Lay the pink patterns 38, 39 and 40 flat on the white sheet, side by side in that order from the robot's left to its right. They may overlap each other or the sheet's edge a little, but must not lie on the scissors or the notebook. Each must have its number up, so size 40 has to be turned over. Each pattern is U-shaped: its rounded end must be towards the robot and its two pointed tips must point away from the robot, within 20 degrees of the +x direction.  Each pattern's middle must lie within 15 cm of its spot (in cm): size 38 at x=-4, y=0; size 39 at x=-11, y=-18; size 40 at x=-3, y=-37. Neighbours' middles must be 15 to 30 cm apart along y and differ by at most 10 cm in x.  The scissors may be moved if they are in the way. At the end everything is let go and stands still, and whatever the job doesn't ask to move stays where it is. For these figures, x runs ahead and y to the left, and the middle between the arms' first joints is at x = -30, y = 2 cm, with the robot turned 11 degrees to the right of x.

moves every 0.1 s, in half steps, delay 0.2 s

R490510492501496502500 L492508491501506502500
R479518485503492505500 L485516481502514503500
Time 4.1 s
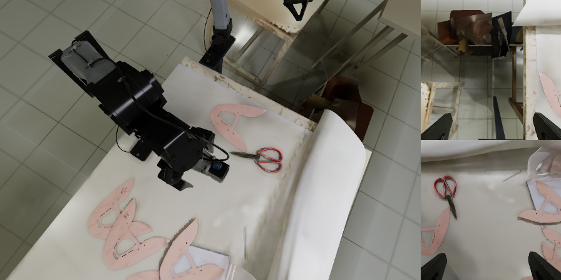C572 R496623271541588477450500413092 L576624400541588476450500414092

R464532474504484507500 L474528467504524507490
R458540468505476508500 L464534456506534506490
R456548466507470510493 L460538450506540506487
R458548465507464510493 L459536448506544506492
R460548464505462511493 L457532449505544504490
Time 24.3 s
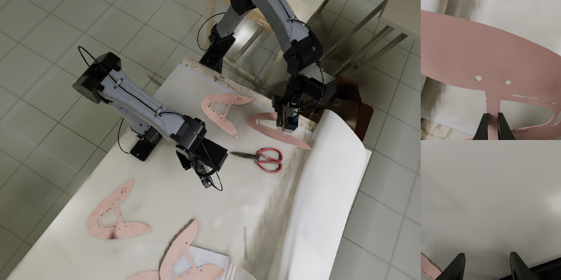C572 R486679287499600501410500456051 L560667318489587452402498519012

R445492433499488498495
R443494435499488498500
R443494435500490500500
R444496436499490498500
R446492432496488498500
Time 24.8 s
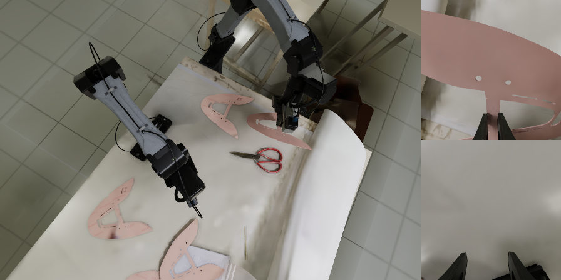C572 R474680274499600503410500457047 L560667318489587452402498519012

R446488428495488496500
R446488425492488495500
R441490428492490495500
R438490431493490497500
R435490433493490497500
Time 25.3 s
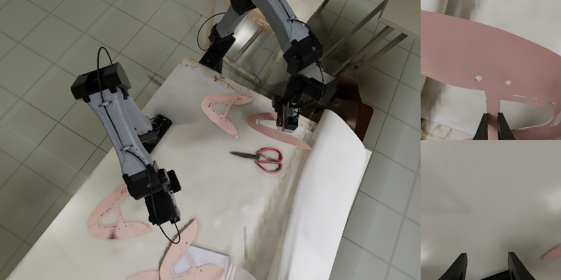C572 R460682262499600505409501458047 L560667318489587452402498519012

R433490434493490497500
R429490439492490498500
R427492440492490498500
R422492443492490498500
R420492447493492500500
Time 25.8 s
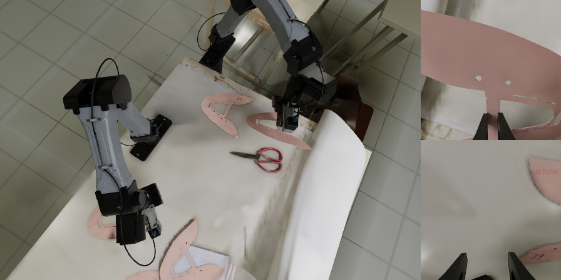C572 R447683254500600505409502458047 L560667318489587452402498519012

R418492451493492500500
R416492452493492500500
R440490463493490500500
R445490467491490501500
R446490468491492501500
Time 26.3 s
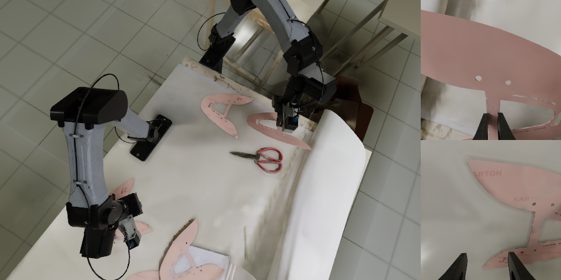C572 R432685247501600505409503459047 L560667318489587452402498519012

R440490467493494500500
R456488474493494500500
R462488475493494500500
R465486475494496502500
R462488475494498502500
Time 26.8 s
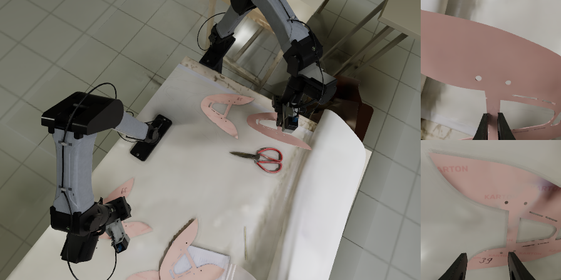C572 R424686245501600505410503457047 L560667318489587452402498519012

R464488478494498502500
R466488481494496502500
R468488480494496502500
R467488479494498502500
R467488479494498502500
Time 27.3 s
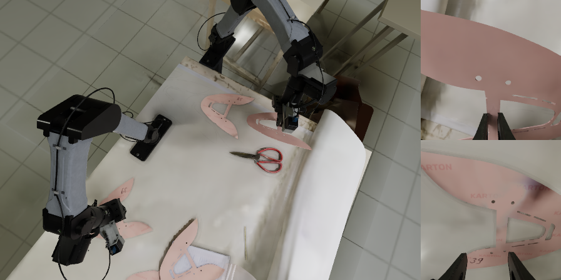C572 R421686244501600505410503457047 L560667318489587452402498519012

R474486481494498502500
R479486483494498502500
R483486485494498502500
R483486485494498502500
R483486485494498502500
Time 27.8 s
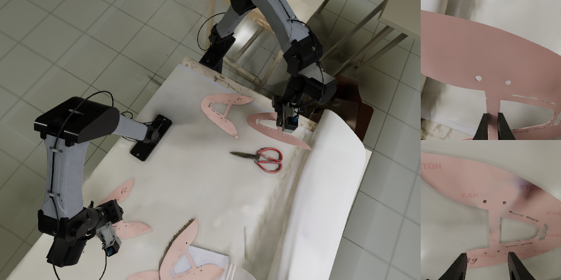C572 R419687243501600505410503457047 L560667318489587452402498519012

R483486485494498502500
R486490490
R492494495
R497498499
hold
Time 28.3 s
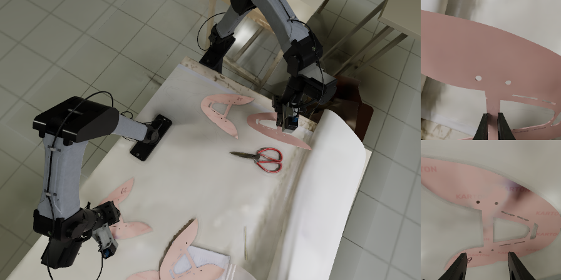C572 R417685241501600502410502456047 L560667318489587452402498519012

hold
hold
R501522502502496499500
R503546505502492499500
R507564510503492498500
R512574526509494496500
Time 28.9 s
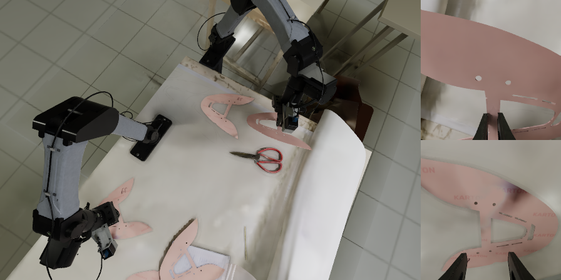C572 R416686239499600499411499454047 L560667318489587452402498519012

R511564528511496495500
R512552526509498496500
R511534524508498497500
R511524524508500497500
R510518522508500497494
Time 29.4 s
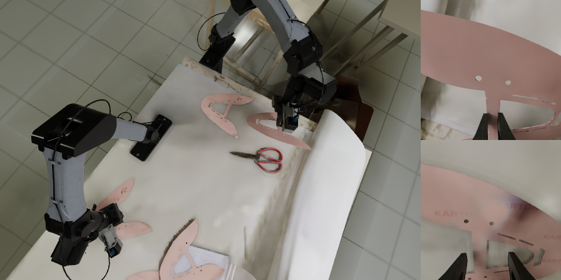C572 R416696239500600500412500452047 L560667318489587452402498519012

R510518522508500497494
R510518522508500497489
R510518522508500497489
R509514518506500498489
R507508510503500498489
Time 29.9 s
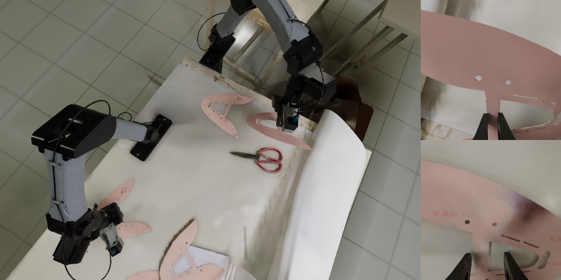C572 R417697241500600502412501452033 L560667318489587452402498519012

R508508512503500498489
R509508511504500495489
R509508511504500495489
R509508511504500495491
R509508511504498495492
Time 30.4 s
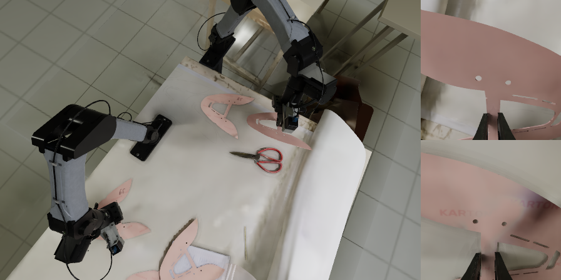C572 R416697241499600502412500452015 L560667318489587452402498519012

R509508511504498495495
R509508511504500495495
R506482498502500496504
R503456486501500497500
R502428484
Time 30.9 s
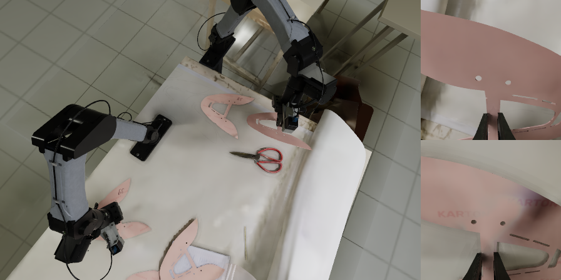C572 R417696242500600504412502452015 L560667318489587452402498519012

R496406472488500500500
R493420467483500504500
R491436465481500503500
R493450467482500505500
R495456470483500504500
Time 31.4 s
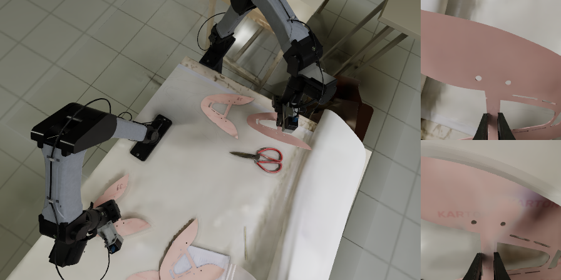C572 R417690244502600509412506452015 L560667318489587452402498519012

R494458468483500504500
R492458469483500504500
R494464473485500503500
R497476485491500501500
R501490494
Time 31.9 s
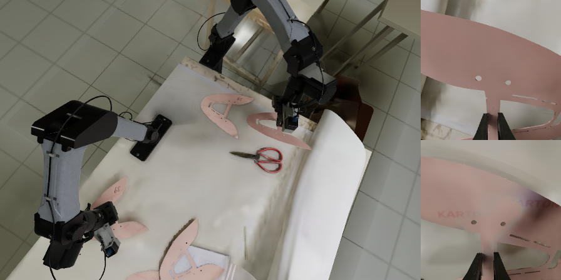C572 R416685240501600502412502452015 L560667318489587452402498519012

R502498499
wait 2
R513500506500502500500
R528500510500504500500
R554500520500510500500
R575504535503514501500
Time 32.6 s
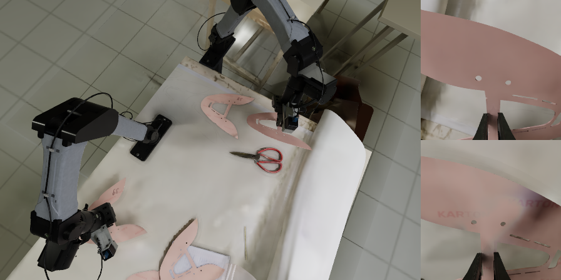C572 R417683239500600500412500452015 L560667318489587452402498519012

R584512545506520498500
R581514547506524498500
R577514548506526498500
R578514550506526498500
R576514551504528499500
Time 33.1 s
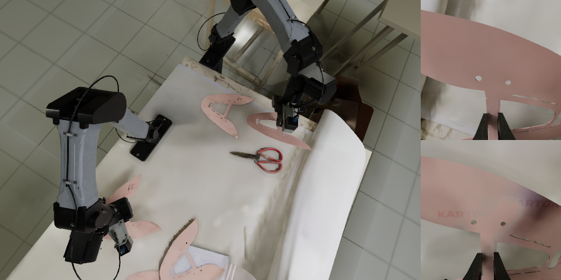C572 R434681245500600499409500458015 L560667318489587452402498519012

R574516554507530500500
R570516559507530500500
R568516561507532500500
R566516564507532500500
R564516566508534502500
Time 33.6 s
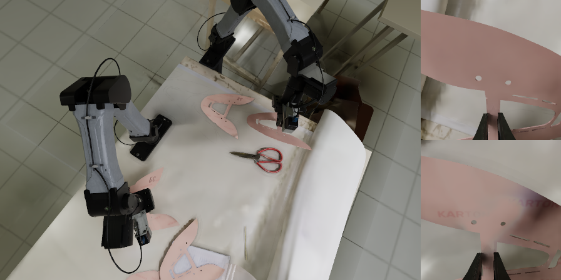C572 R450681253501600498405500469015 L560667318489587452402498519012

R560518570508534502500
R559520572508536502500
R554520572507538503500
R554520572508538505500
R550520573508540505500
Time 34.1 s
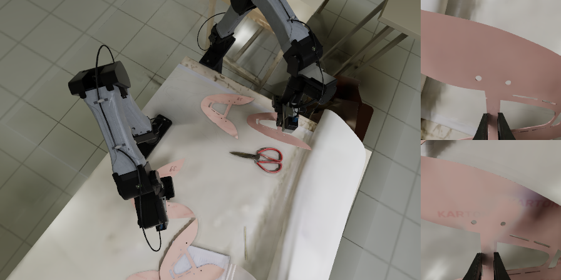C572 R464680263502600498402502480015 L560667318489587452402498519012

R547520572508540505500
R544520571509542506500
R544520571507542507500
R544522571507542507500
R541522571505542508500
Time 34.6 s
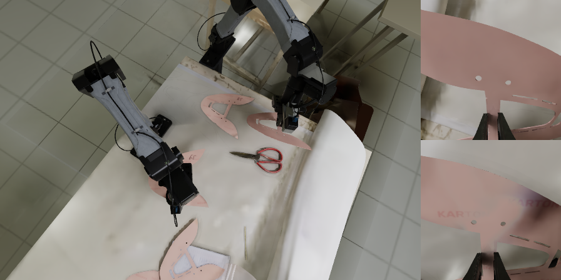C572 R477680275503600499400503496015 L560667318489587452402498519012

R539522570505544508500
R538524569505544508500
R538524566504542509500
R540526562504542509500
R545528559503540508500
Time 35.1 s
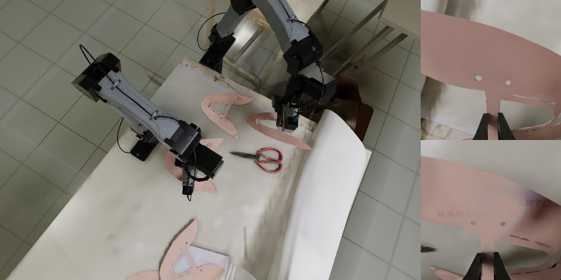C572 R489681291502600501401502515015 L560667318489587452402498519012

R551526555499540506500
R535520535498532504500
R529526529498530504500
R526532526498526504500
R527536530497522507500
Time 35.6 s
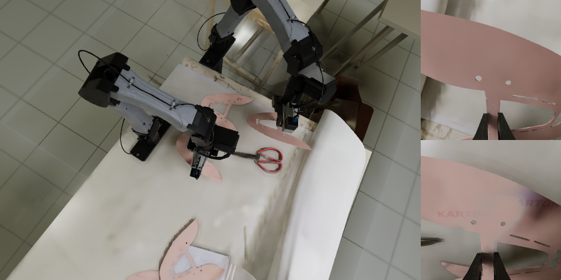C572 R498684301502600502405501531015 L560667318489587452402498519012

R515530519497518507500
R508532509497514507500
R507534503496510505500
R502540503497506507500
R494540506498504508500
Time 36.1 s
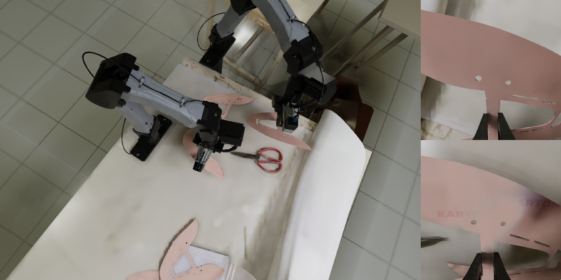C572 R502687304503600502407502538015 L560667318489587452402498519012

R487542506498504511500
R483546506499502513500
R481548508499502513500
R478548507499502513500
R476540506499502513500
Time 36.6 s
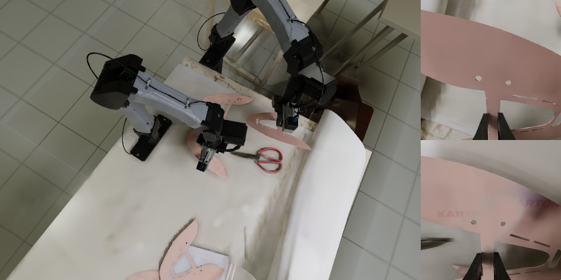C572 R504689304505600501408504539015 L560667318489587452402498519012

R474536505499502513500
R477532505499502513500
R477532505499502513500
R476532504499502513500
R476532504499502513500
R481524503498502511500
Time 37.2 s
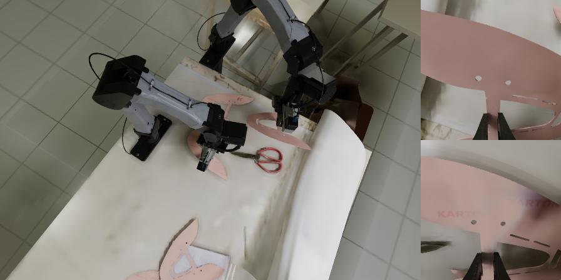C572 R504691305504600502408503539015 L560667318489587452402498519012

R490512499496500505500
R495506496
R497504495
R498500497
hold
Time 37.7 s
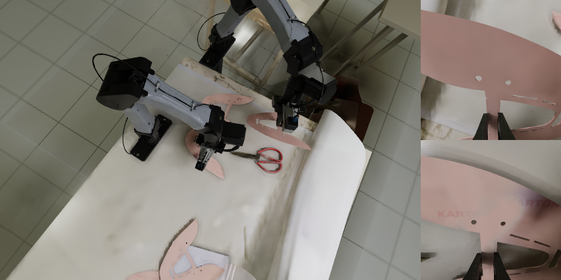C572 R502695305499600501408499539015 L560667318489587452402498519012

hold
R500500500500500500516 L497494495491500504500
R500500500500500500516 L495488492483502506500
R499474498500500500510 L487480487470506512500
R498448497 L481466486460506516500
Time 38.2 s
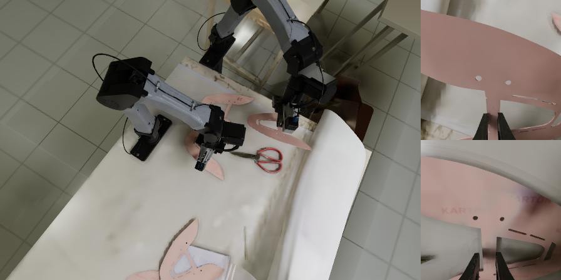C572 R501695305499600500408499539029 L560668315488585448402498520012

R515420490501496487500 L481450489456506517500
R546396482500490467500 L477438491454508518500
R547404484499488465500 L477442494462506515500
R545420485502484463508 L477446494462508518500
R548432485504478459508 L476446492457508521500
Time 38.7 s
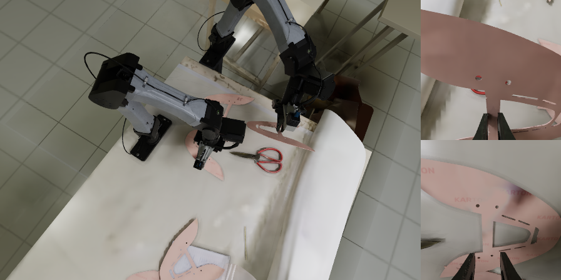C572 R502684304504600499407504537029 L559665311481570431403497524012

R552432485504474452507 L476442492453508523500
R556430487505472446500 L472442494453510526500
R551432490505470449506 L469440496453510526500
R543440493504468452505 L468444499455512527500
R538446496505466453506 L468446502459512529500
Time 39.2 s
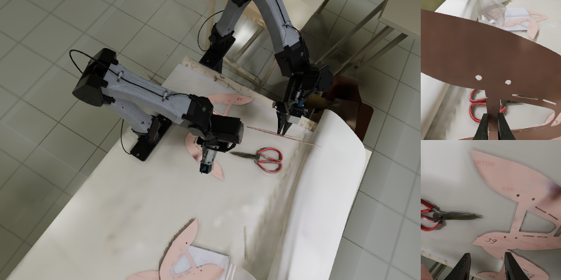C572 R512673301532595502409531527041 L557658305474542413404500529012

R537448498505466453500 L471448500460512531500
R536446500505466453506 L474460500464514533500
R536444500504464452505 L476480499469514537500
R534442501504464452506 L481518503492512536500
R535442503503464450500 L486538504511508536500
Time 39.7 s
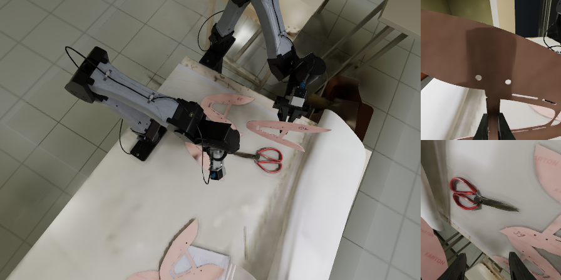C572 R521664297558581509419557514051 L554642302465501406407511535012

R535440506503464450506 L490526507511504521500
R533440507503464450505 L494512506505502511500
R532440505503464450506 L494512506504502507500
R532444505504464452500 L494512506504502507500
R530452506505464453506 L495510503
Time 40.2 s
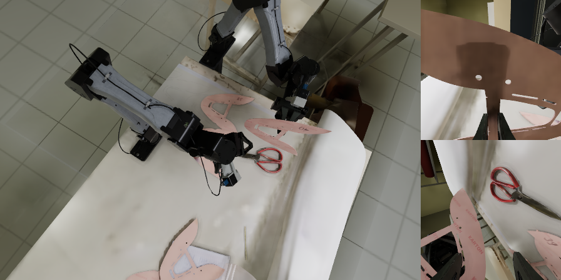C572 R531653294581556521443582500061 L553645302462500407407497538012

R528454506507464455505 L497506502
R526454507507464455507
R525452505507464455505
R522456505508464457506
R519458504511466462500
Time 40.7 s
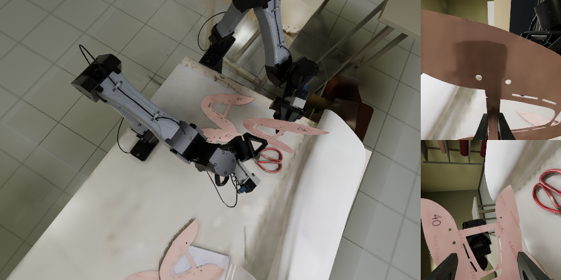C572 R540644292589530534472595491070 L552647302462501408408494538012

R504476507512474478500
R502480506513476484500
R507474500510478479500
R509476496509478480500
R501490497512482492500
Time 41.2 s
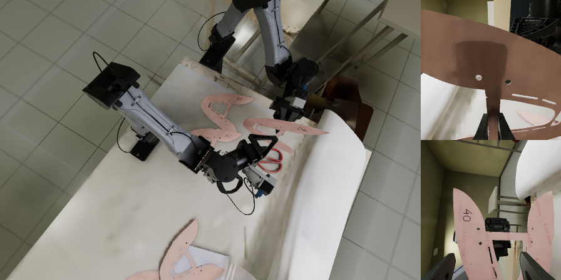C572 R546636292588507547498599488073 L552647302462501408408494538012

R499488496510484493508
R500478493504486488508
R503480491505488490500
R505480490505488492500
R506476487503490491500
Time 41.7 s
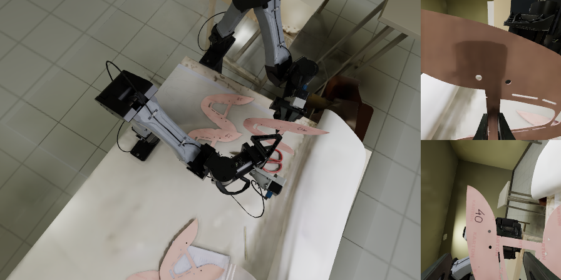C572 R548634292584496554509599493080 L552647302462501408408494538012

R507472486501490487500
R506476487501492490500
R504484488502492499500
R500486488
R498482489496496498500
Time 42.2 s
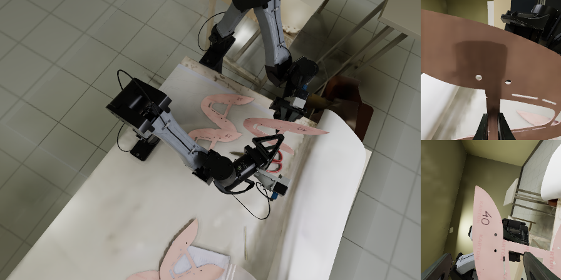C572 R549633292582491557514599496080 L552647302462501408408494538012

R498484489495498496500
R500484488495498496500
R498488489
R500494493
hold
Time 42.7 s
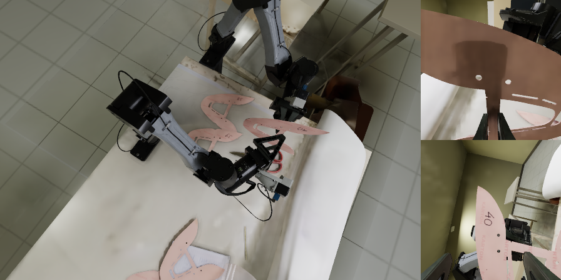C572 R549631291581490558515599495080 L552647303462501408408494538012

hold
hold
hold
R510500505497500502500
R519500511494500502500
R534494523483502497500
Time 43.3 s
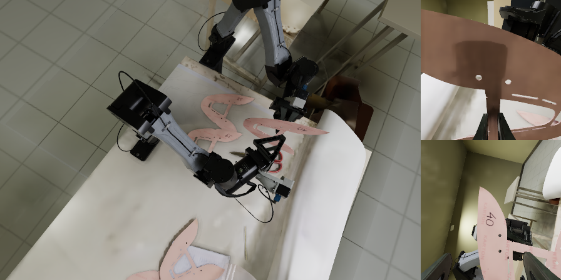C572 R550632290581493559511599497080 L552647303462501408408494538012

R545488533477502494500
R536482534476502489500
R532476531476502482500
R530478528481504486500
R532484531486502490500
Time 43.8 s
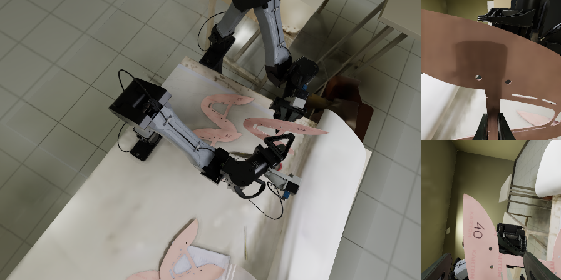C572 R556633294580498559509599491080 L552647303462501408408494538012

R526488526490502492500
R523490521490502492500
R524498518494502494500
R523500521495502496500
R523500521
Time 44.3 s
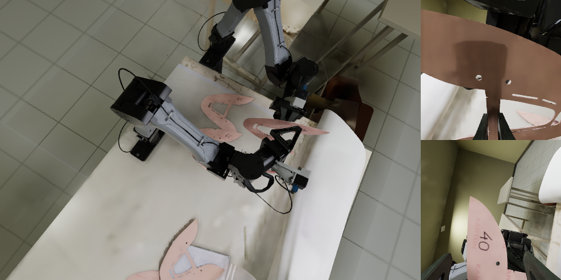C572 R560631297581499559511599487080 L552647303462501408408494538012

R521496522495502496500
R523496521495502496500
R516498518
R512500514
R509500511
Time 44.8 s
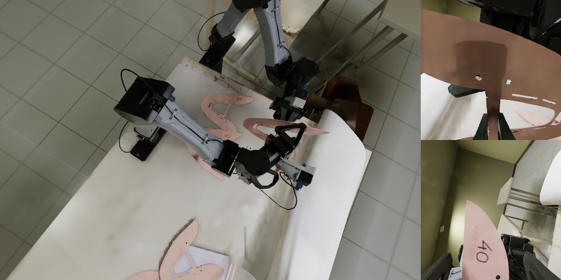C572 R563631299581499559511599487080 L552647303462501408408494538012

R508500512498500497494
R508500512498500497494
R506498513498500497489
R505496511498500497489
R504496507498500497489
